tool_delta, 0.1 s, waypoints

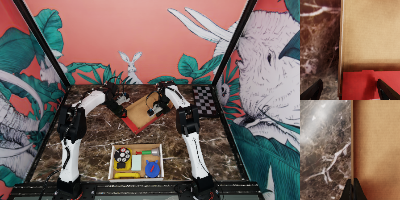R 56 830 556, -27 95 -18, -64 -4 77, 3. L -185 827 575, 34 93 11, 69 -16 -71, 89. Camera 870, 0 77 64, 100 0 0

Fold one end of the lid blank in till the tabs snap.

R499506501497500503497 L480495494513497466501
